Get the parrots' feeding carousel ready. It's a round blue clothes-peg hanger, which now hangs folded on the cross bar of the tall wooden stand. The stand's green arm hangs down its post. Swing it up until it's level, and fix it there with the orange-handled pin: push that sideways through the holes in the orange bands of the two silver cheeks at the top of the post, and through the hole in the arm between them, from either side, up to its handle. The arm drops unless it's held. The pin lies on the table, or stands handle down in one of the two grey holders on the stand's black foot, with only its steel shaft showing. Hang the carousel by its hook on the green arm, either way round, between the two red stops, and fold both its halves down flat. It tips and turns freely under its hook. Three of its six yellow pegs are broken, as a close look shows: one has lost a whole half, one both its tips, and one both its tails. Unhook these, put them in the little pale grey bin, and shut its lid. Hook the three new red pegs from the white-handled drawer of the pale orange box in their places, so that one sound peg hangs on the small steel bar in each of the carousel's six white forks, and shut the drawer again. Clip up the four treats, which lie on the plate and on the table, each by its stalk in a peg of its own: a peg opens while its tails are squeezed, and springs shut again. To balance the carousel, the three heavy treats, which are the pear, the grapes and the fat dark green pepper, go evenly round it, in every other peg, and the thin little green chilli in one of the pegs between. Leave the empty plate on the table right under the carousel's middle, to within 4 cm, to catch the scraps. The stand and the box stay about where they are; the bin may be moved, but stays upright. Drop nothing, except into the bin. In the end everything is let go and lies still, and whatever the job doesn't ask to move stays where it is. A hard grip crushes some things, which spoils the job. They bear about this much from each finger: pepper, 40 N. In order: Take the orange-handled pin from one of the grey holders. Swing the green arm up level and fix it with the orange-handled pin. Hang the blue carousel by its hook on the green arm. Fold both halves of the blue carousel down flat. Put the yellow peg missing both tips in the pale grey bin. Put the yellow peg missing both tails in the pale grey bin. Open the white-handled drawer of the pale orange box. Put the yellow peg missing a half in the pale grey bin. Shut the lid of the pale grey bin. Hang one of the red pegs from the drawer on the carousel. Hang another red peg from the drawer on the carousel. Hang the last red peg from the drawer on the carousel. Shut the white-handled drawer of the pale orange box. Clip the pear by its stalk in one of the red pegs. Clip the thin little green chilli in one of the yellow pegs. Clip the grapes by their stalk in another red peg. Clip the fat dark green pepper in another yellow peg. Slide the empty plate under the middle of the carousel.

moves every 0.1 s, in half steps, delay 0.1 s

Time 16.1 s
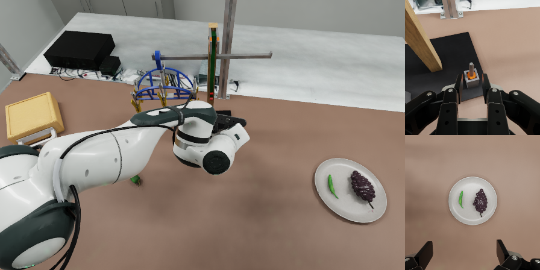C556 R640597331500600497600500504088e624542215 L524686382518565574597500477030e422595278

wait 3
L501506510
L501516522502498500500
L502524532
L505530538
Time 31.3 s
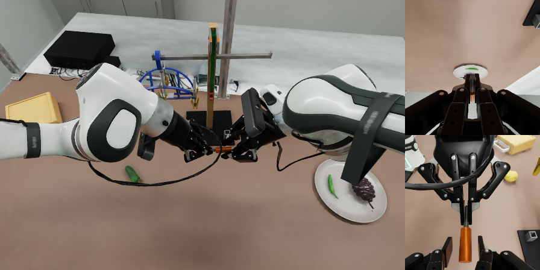C556 R514636329432573498498500600040e608548228 L505638329562578502496500600008e381546255

hold
hold
R500498498500500500460
R500498498500500500460
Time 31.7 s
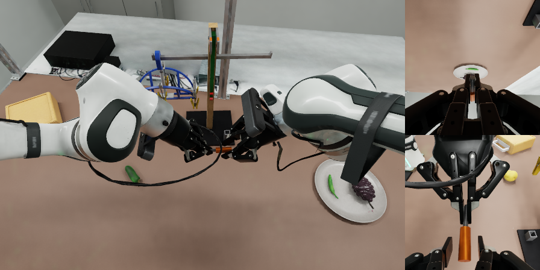C556 R514637329432573498498500600039e608548228 L505638329562578502496500600008e381546255

R500498500500500500461
R500498500500500500478
R500498500500500500483
R500498500500500500483
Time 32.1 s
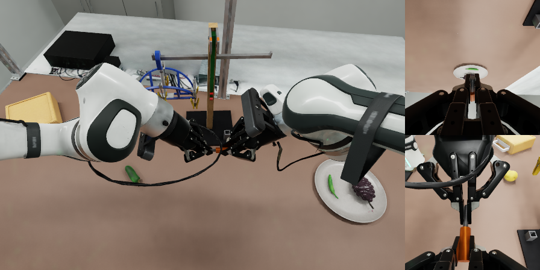C556 R514637329432573498498500600017e608548228 L505638329562578502496500600008e381546255

R500498500500500500483 L498500500500500500522
L498500500500500500522
L498500500500500500522
L498500500500500500511
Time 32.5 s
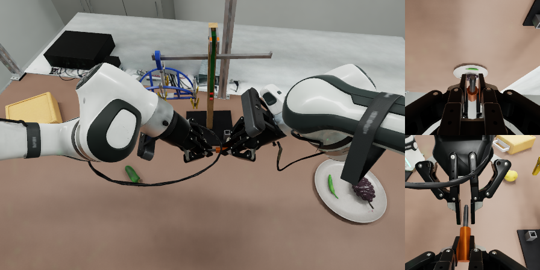C556 R514636329432573498498500600017e608548228 L505638329562578502496500600025e381546255

hold
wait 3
L474470500502502500500
L450440501502504502500
L447438513512514513500
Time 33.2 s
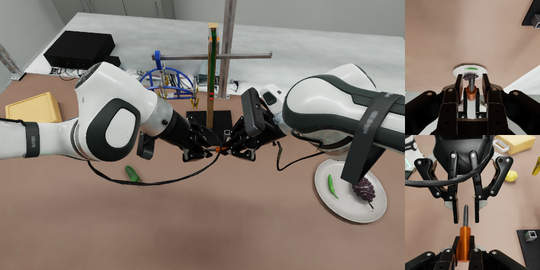C556 R514636329432573499498500600017e608548228 L504637330562578503496500600030e381546254

L455448522519524522500
L478476531526530527500
L501498538524532529500
R533470493 L518512544524534527500
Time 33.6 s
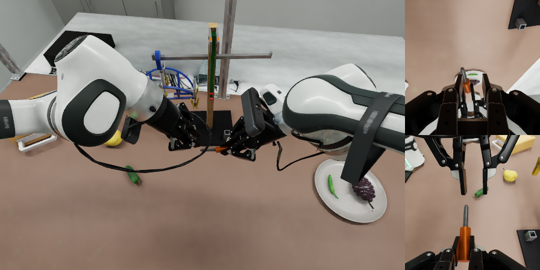C556 R514636329432573499498500600017e608548228 L496629333553584506507488599030e378544250

R565440491 L531520548522534527500
R595410485 L537524551522534527500
R614390478 L541526551522534527500
R619384472 L542524553522536527500
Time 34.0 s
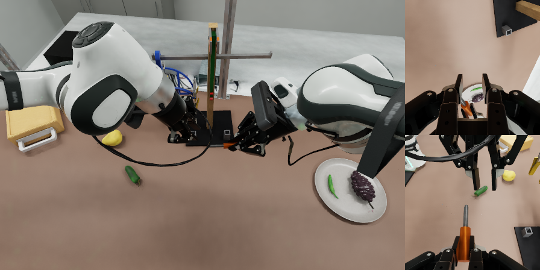C556 R521630330432573498497500600017e610547225 L495630339540591513526476593030e380546255

R618390466 L539522551522536529500
R616400462 L538522553522536529500
R612406463 L538522553522536529500
R579438469 L538524553522536529500
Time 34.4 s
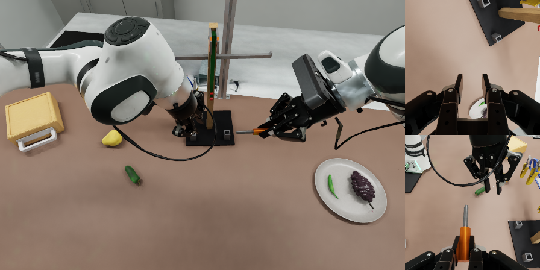C556 R539612328432573498497500600017e616543216 L497632347527594521544469584030e385550261

R545468474 L537526551522538531500
R515492480 L537526551524540531500
R502508482 L537526551525540533500
R500510484 L537526551525540533500
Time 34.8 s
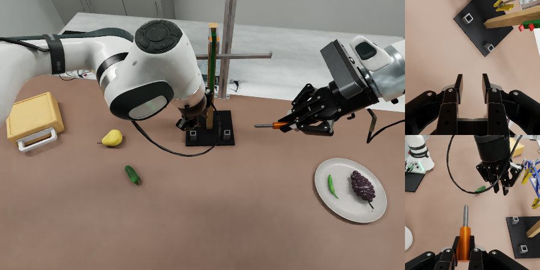C556 R546605327432573499498499600017e618541211 L499633354516594531562466571030e390554266

R500506484 L535528552523538533500
R498502486 L535528552523538533500
R501498490 L535530552525538533500
R501496494 L535530552525540535500
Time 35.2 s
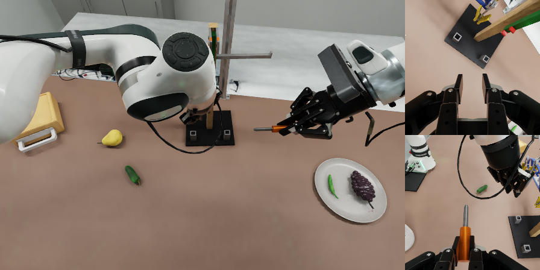C556 R546607326432573498498501600017e618541210 L500634361507590543578468554030e395558268

R503496495 L535532550525540535500
R504496499 L535530550523538535500
L533530550523538537500
L533530550525538537500
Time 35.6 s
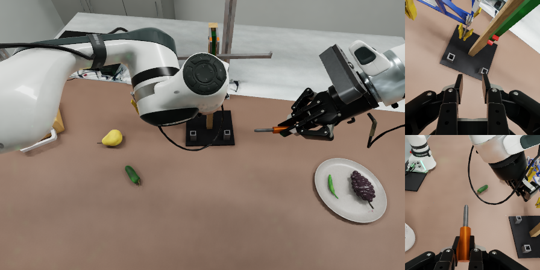C556 R546606325432573498498500600017e618541209 L502635369501583556590475536030e400561270

L533532550525538537500
L535534550525538537500
L537534551525538535500
L539532565520534530500
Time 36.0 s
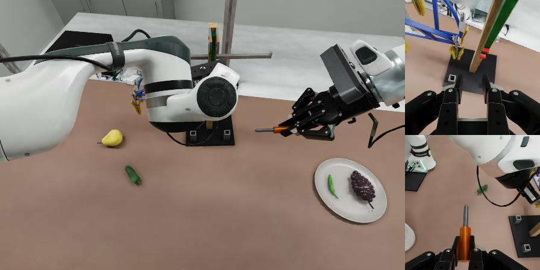C556 R547606325432573499498500600017e618541209 L503637376496574568598488518030e404565272

L537532580515530524500
L533528564508522517500
L532528542503516510500
L533526520501512506500
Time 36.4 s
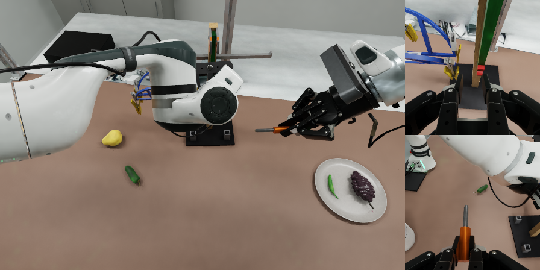C556 R547606325432573498498500600017e618541209 L503637385496567574600498508030e407569274

L533524506499510504500
L531524502499510504500
L529524502499510504500
L526524500499508504500
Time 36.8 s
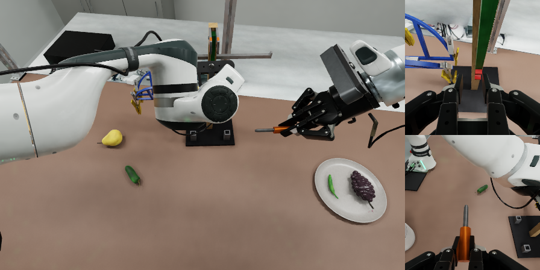C556 R547606325432573498498500600017e618541209 L505638387497567575600499506030e408571275

L519520504
L510510503
L503502504
L498494502
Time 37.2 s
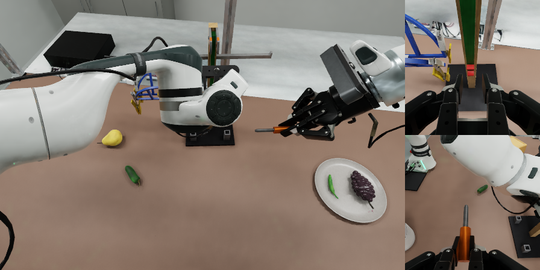C556 R547606325432573498497500600017e618541209 L508642387498567574600500503030e409574276

L496492501
L494494499
L494498497
L494500497
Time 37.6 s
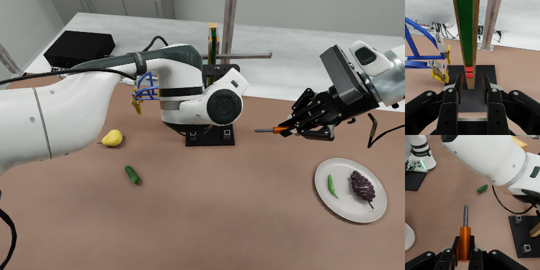C556 R547606325432573498497500600017e618541209 L508641387498567574600500503030e410574276

L494500497
L494500497
L495500495
L495500495
L495500495
L495500495
L495498495
L495498497
L498498498
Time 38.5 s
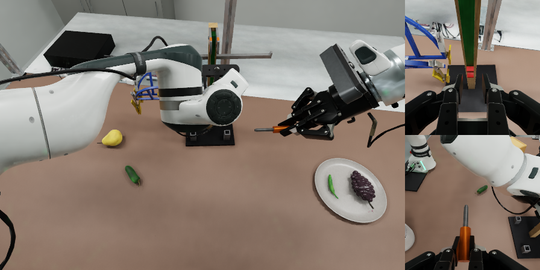C556 R546606325432573498497500600017e618541209 L508641387498567574600501503030e410574276

hold
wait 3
L498502518
L499502534
L501502550
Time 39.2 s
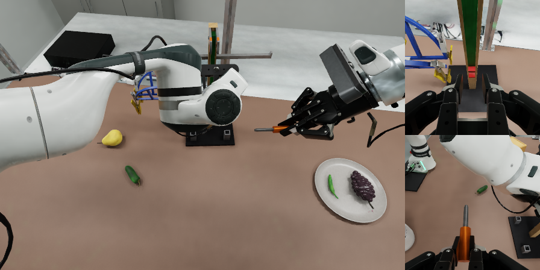C556 R546606325432573498497500600017e618541209 L507641387497567574600501503030e409573276

L506502562
L513506553
L520510540
L522514525
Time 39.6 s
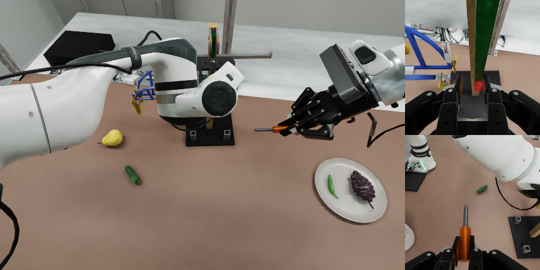C556 R546606325432573498497500600017e618541209 L504639393496566575600501504030e409575278

L521512519
L520510515
L518508516
L518506514
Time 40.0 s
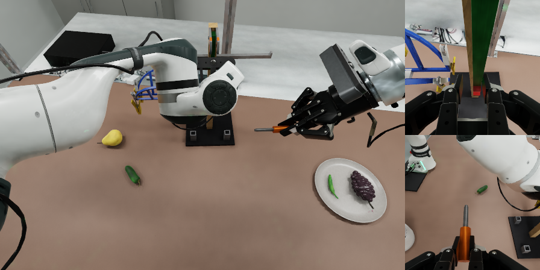C556 R546606325432573498497500600017e618541209 L505640395496566575600502503030e410577279

L515500510
L513494506
L511490505
L508490503
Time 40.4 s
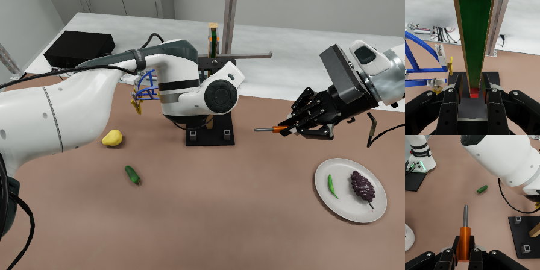C556 R546606325432573498497500600017e618541209 L506642396497567575600501503030e411579280

L506494499
L504500497
L502504498
L500504498
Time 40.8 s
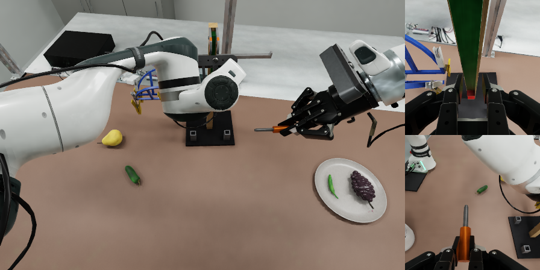C556 R546606325432573498497500600017e618541209 L507640396498567574600500503030e411579280

hold
hold
hold
hold
L498498500500500500469
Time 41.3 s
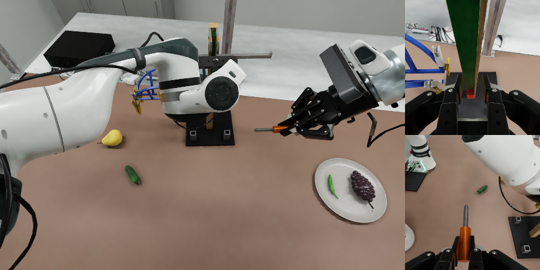C556 R546606325432573498497500600017e618541209 L507641396498567574600500503030e411580280

L498500500500500500469
L498500500500500500472
L504500497500502498487
L504500497500502498486
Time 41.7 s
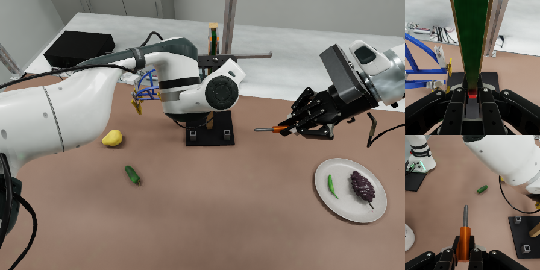C556 R546606325432573498497500600017e618541209 L507641397497567574600501503013e411579280

L504500497500502498486
L504496471
L505492445
L505484419
L506478398
L507470388
L506462384
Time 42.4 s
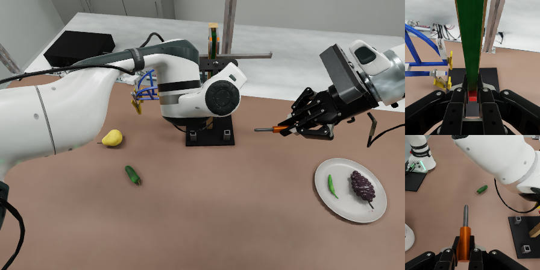C556 R546606325432573498497500600017e618541209 L507640390497568574600501503014e410575277

L505454386
L506446392
R501456506 L504440398
R500410512502500500490 L503434405
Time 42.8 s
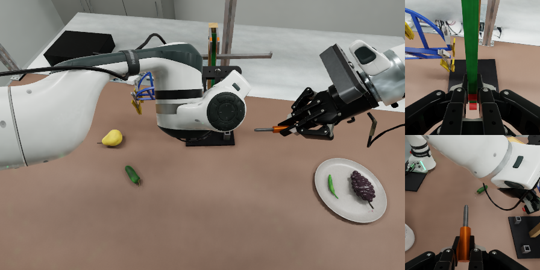C556 R546606325432573499497500600017e618541210 L507635377497568573600502503013e407567271

R498408557510500501490 L504428411
R497428595516500500490 L503424415
R497466630520500499490 L502418423
R495498656522498497490 L502414429
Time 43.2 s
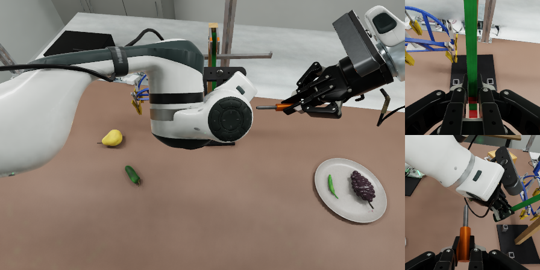C556 R545592332430571505498491600017e618542212 L508627366497568573600502502013e404561265

R493516674526498496490 L501410435
R492518679528496496490 L500408441
R490512679530496496490 L499404450
R488504675532496496490 L498402456
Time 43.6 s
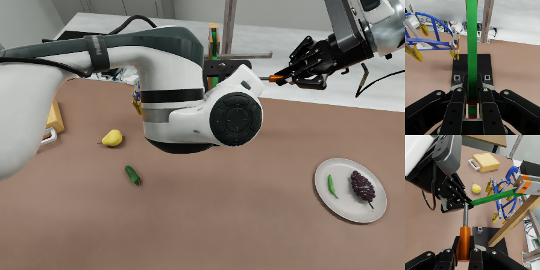C556 R545592355428568514499478598017e616547227 L509616358498568573600500503013e401557260

R483498670532498498490 L497404466
R476496667532498498490 L496404472
R455498627524498497490 L495416480
R434500592518498496490 L496424486
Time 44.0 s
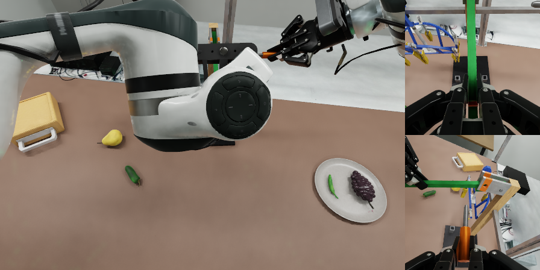C556 R544592378428565524499464593017e614556243 L509603353499568573600499502013e399554257

R418500553512498496490 L495436491
R415496530506500497490 L495442493
R442494516 L495444495
R469494512 L495444495
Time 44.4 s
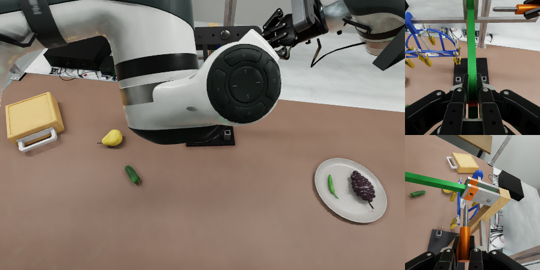C556 R532592386427563526496458591017e610564252 L509596352499568573600499502013e399553256

R494496513 L495456497
R504500512499504496490 L495466497
R504502512497504496490 L495474497
R503504510497504496490 L495478497
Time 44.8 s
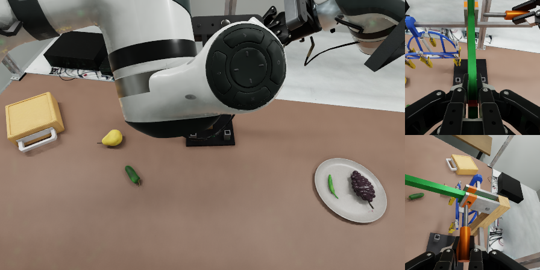C556 R530591386427563527496457590017e608566253 L509592352499568573600498502013e399553256

R501504508 L495480495
R499502504 L495482495
L495486495
L495492497
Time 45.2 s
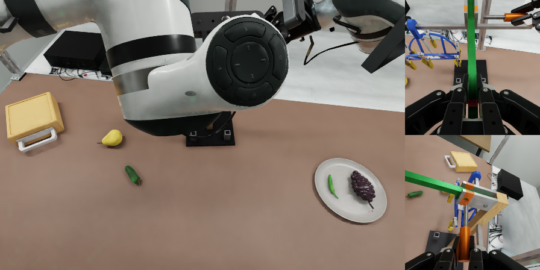C556 R530592387428564528497458591017e608567254 L509590352499568574600499502013e399553256

L495496497
L495500497
R499500496 L495502497
R499502496 L497502496
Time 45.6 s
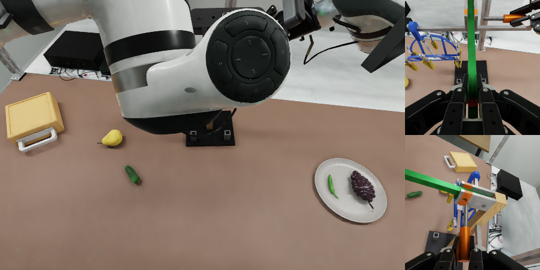C556 R530592388428564527497458591017e608567254 L509589352499568574600499502013e399553255

R501502496 L497504496
R501502496 L497504496
R501502496 L497504496
R501502496 L497504496
L497504496
L497504496
L497504496
R494502497 L497504496
R487502496500498498490 L497504496
R485502496 L497504496
R488502498 L497504496
R490500501 L497504496
R490500503 L497504496
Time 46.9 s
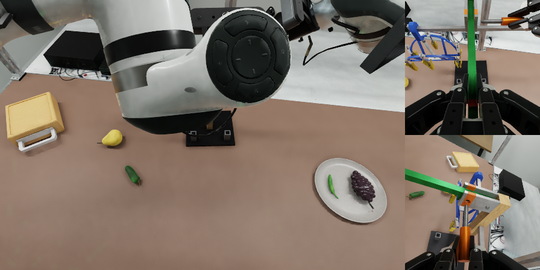C556 R529592387428565526496458591017e608567254 L509589352499568574600499502013e399553255

R490500503 L497504496
R490500503 L497504496
R490498503 L497504496
R493498505 L497504496
R497498506 L497504496
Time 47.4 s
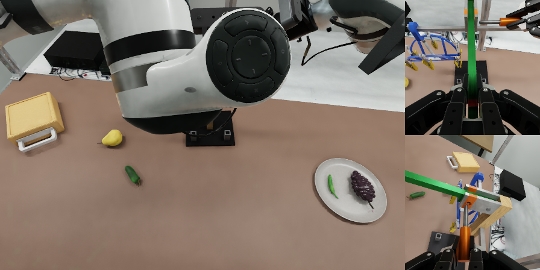C556 R528592386428565526496459591017e608567254 L509589352499568574600499502013e399553255

R499500506 L497504496
R501502506 L497504496
L497504496
R500500502 L497504496
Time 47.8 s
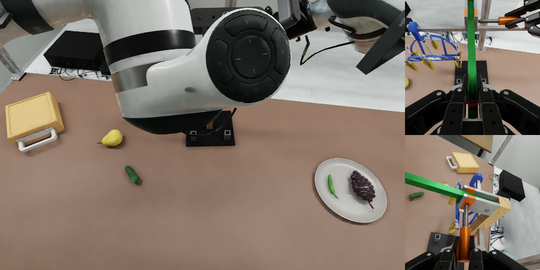C556 R527592387428565526496458591017e608568255 L509589352499568574600499502013e399553255

L497504496
R498498498 L497504496
L497504496
R498500498 L497504496
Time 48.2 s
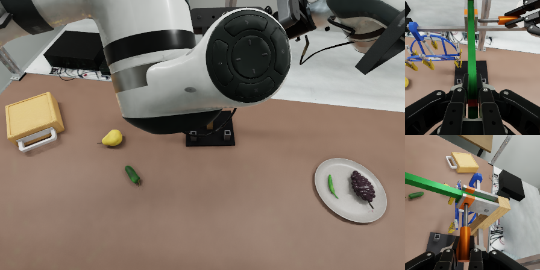C556 R527592387428565526496458591017e607568255 L509589352499568574600499502013e399553255

R498500498 L497504496
R496500499 L497504496
R492500499 L497504496
R490502499 L497504496
R488502502 L497504496
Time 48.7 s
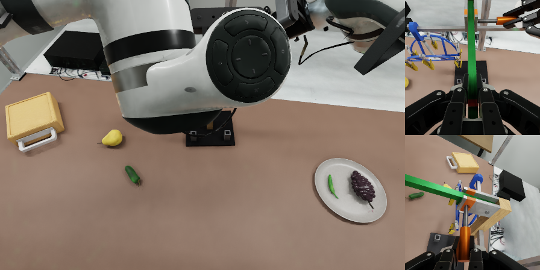C556 R526592387429565526496458591017e607568255 L509589352499568574600499502013e399553255

R486500502 L497504496
R482500502 L497504496
R480500501 L495504497
R480500501 L495504497
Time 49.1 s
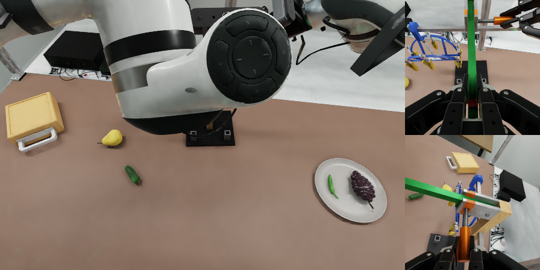C556 R525592387429565526496459591017e606569255 L509589352499568574600500502013e399553255

R480502503 L495504497
R478502503 L496504499
R478502503 L496504499
R476500503 L496504499
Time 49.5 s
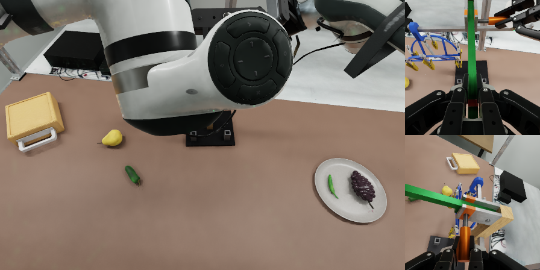C556 R522592386429565526496459591017e605570256 L509589352499567574600500502013e399553255

R478500503 L496504499
R480500503 L496504499
R484500502 L496504499
R486502504 L496504499
